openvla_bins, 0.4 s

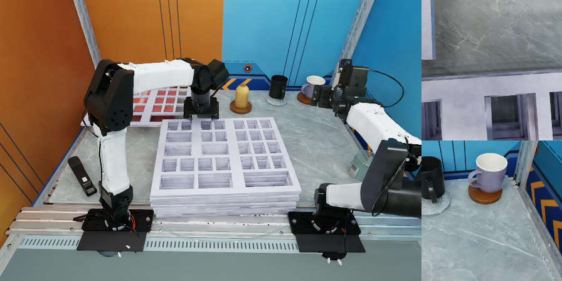R 405 -152 824, 24 -30 92, 97 14 -20, 93. L -33 -80 881, -2 39 92, 100 2 1, 70. Camera 676, 1 -74 -67

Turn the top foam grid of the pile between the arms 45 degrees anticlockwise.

128 128 128 128 128 128 255 159 151 103 130 126 127 194
